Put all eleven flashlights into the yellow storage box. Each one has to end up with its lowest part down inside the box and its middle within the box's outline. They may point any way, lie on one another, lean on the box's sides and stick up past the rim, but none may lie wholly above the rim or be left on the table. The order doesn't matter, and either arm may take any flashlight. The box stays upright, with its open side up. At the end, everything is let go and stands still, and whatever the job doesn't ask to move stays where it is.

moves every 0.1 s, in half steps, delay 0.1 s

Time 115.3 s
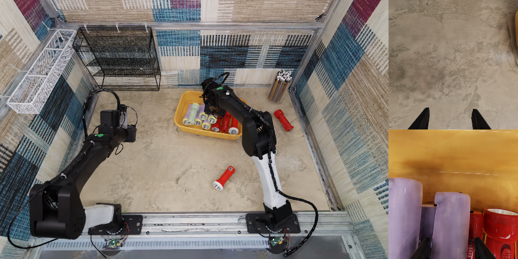C556 R530711418510590543598499480047 L434690378504571570600501493047

R497510506
R497508503
R496506501
R496506501
R496508501
R496508501
R494508500
R494506500
R494506500
R496508501
R496506501
R496492501
R494476500
R501438499
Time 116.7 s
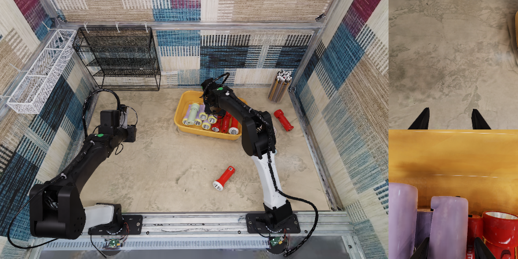C556 R530711419511590543598499479047 L434690378504571570600501493047

R509402494
R537388486497492500500
R567392477494488497500
R612424460490480496500
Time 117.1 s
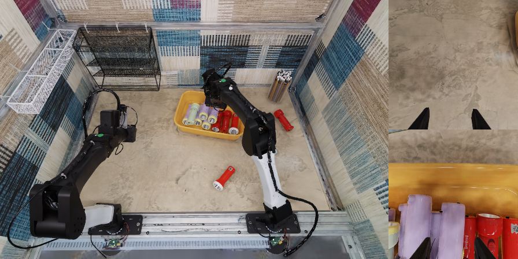C556 R532698421509588546598500479047 L434690378504571570600501493047

R633430456494472500500
R645442454499464501507
R640448469506458506507
R633460479508454506508
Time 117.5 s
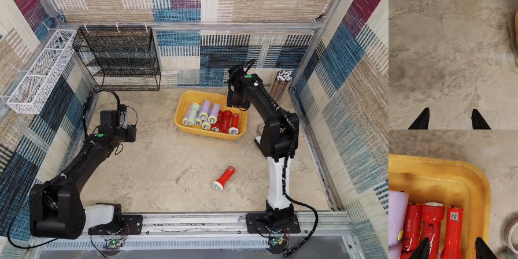C556 R554693415510592539599496484049 L434690378504571570600501493047

R629468480510450507500
R626470480510448507500
R626468478510446507500
R623468478511446506500
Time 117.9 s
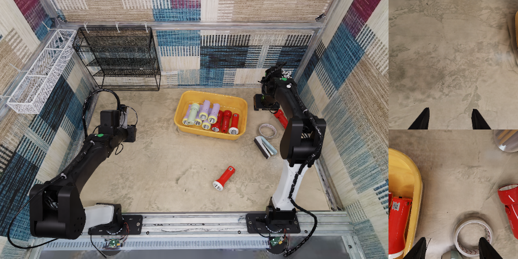C556 R586692409502593538600498499056 L434690378504571570600501493047

R622472473510444504500
R604496477507446504500
R585518487506448506500
R550562499501456507500
